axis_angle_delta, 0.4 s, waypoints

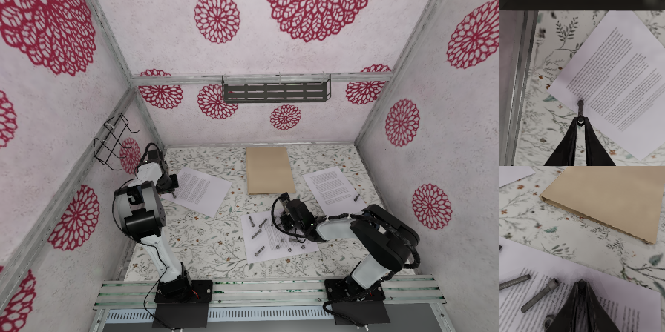R 300 -85 17, 62 32 -71, 46 -89 0, 12. L 403 431 69, 23 7 -97, 30 -95 1, 12. Camera -125 61 880, 63 0 -77, -1 -100 -1

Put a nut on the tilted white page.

right position: 0.0 0.0 0.0; rotation: -0.16 -0.20 -0.97 0.1; gripper: 0.0
left position: -0.2 -0.1 -0.1; rotation: -0.70 -0.71 0.00 0.3; gripper: 0.0
